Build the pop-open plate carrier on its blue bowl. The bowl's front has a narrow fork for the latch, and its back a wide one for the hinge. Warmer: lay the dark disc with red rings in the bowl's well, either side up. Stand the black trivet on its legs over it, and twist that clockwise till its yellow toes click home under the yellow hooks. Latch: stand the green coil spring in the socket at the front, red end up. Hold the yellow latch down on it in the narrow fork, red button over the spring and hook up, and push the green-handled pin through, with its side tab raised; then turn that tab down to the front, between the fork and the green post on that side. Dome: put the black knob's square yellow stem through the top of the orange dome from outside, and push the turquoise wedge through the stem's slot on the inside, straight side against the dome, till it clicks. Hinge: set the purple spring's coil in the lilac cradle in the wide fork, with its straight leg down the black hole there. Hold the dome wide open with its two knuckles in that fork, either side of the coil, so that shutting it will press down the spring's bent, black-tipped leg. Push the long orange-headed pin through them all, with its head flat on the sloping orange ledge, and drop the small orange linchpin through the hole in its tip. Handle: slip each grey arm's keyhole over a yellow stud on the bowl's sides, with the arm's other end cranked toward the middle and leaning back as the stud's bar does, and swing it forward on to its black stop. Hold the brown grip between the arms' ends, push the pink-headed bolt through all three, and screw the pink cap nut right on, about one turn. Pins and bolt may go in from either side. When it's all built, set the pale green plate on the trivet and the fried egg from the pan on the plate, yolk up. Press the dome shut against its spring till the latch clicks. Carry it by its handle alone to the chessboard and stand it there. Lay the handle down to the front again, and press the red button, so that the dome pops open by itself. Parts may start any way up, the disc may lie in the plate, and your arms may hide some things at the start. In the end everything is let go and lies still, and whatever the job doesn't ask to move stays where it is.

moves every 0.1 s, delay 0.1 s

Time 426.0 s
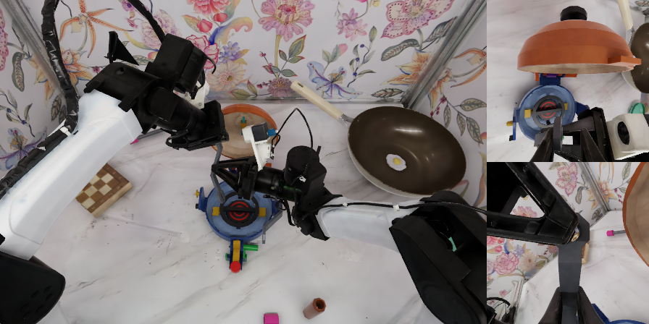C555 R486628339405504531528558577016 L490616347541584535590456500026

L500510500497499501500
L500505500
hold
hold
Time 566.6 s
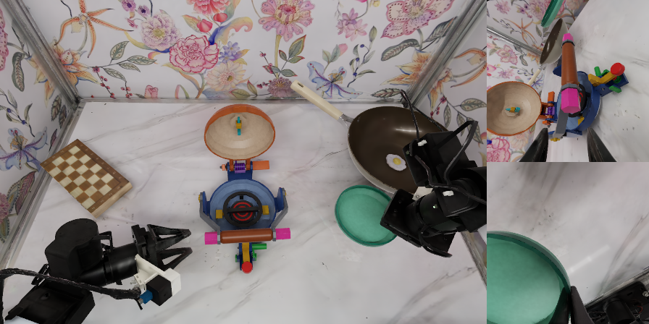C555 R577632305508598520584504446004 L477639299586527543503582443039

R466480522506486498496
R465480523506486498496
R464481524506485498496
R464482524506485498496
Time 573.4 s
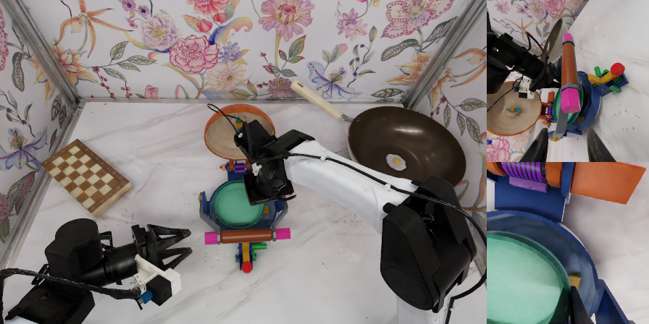C555 R515661338493598518596502527004 L477639299586527543503582443039

R507508493497501498496
R506505495
R505504496
R505503496
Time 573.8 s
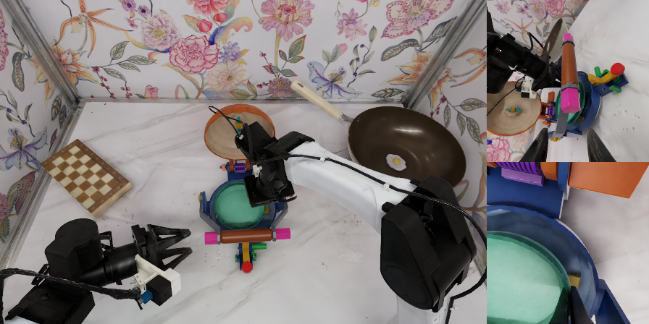C555 R515662337493598517596502526004 L477639299586527543503582443039

R505503496
R505503496
R505503496
R504502497
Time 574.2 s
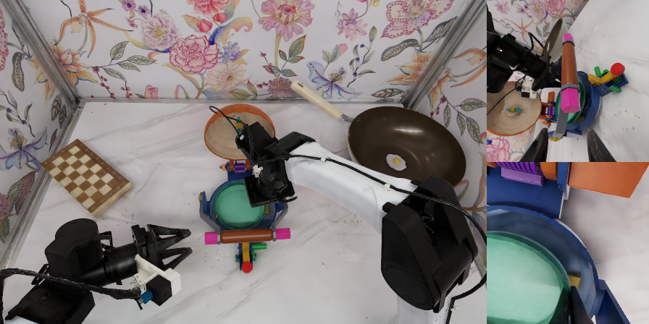C555 R515662337493598517596502526004 L477639299586527543503582443039

R504502498
R503502498
R503502498
R503502498
R503502498
R503502498
R503501498
R503501498
R503501498
R503501498
R503501498
R502501499
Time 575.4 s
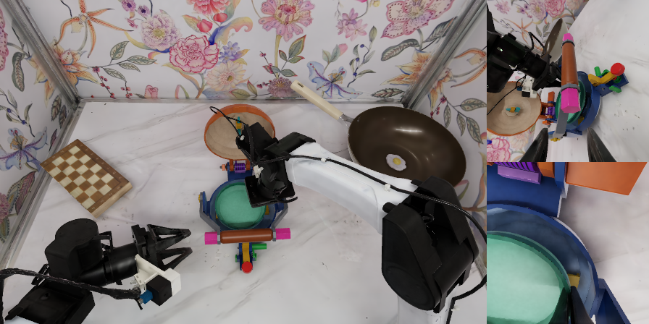C555 R515662337493598517597502525004 L477639299586527543503582443039

R502501499
R502501499
R502501499
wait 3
R501501500500499499514
R501501500500499499506
R498500501
R495500502
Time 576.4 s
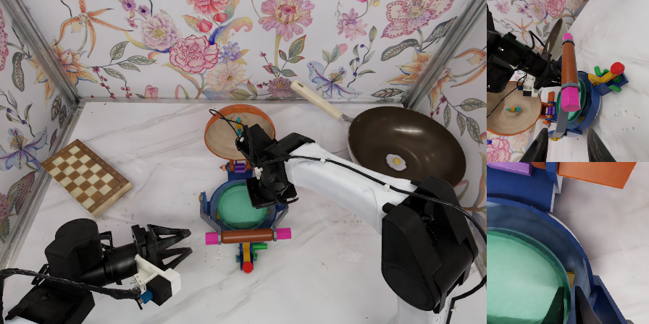C555 R518662336498599517596498527009 L477639299586527543503582443039

R494499503500501504500
R494499503500501504500
R494499503500501504500
R494496502500501504500
R495493501500501504500
R494487500500500503500
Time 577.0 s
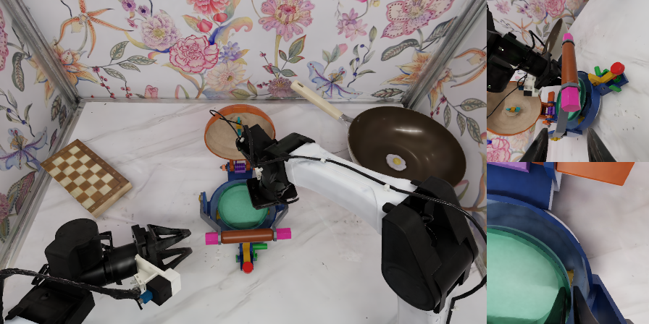C555 R517662336497599516596498527009 L477639299586527543503582443039

R493481498
R493469497506500504500
R492459497512500506500
R492446498517500508500
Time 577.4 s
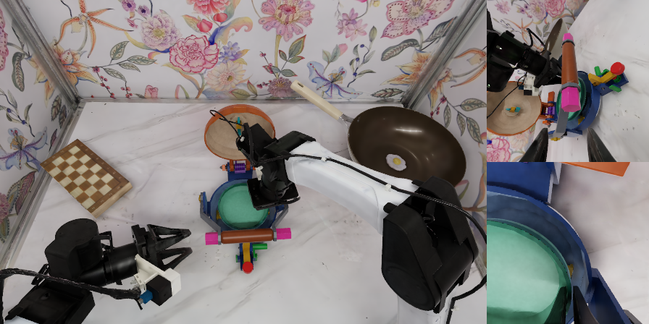C555 R518661334498599514596498527009 L477639299586527543503582443039

R492433501522500509500
R500428506519503508500
R508431508514506507500
R521445510509507505500
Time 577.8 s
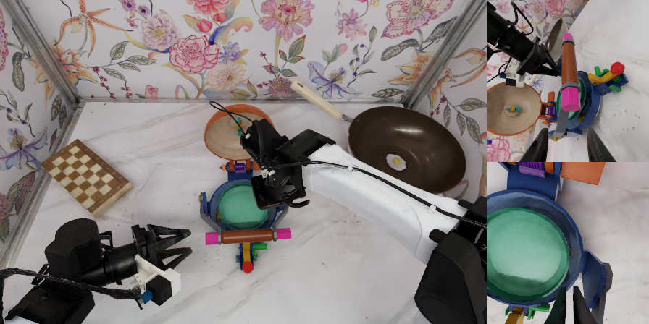C555 R519648331496597524596498527009 L477639299586527543503582443039

R530454513507507505500
R538460514507507505500
R525464512508504505500
R522468512508501506500
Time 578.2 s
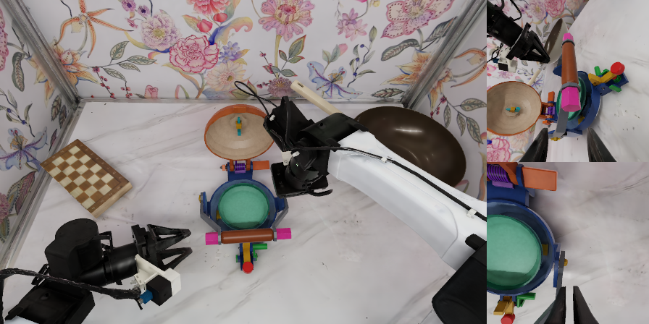C555 R533640334499597524599497516009 L477639299586527543503582443039

R524472514507501506500
R530474517507501506500
R524476515508501505500
R522477515508500505513
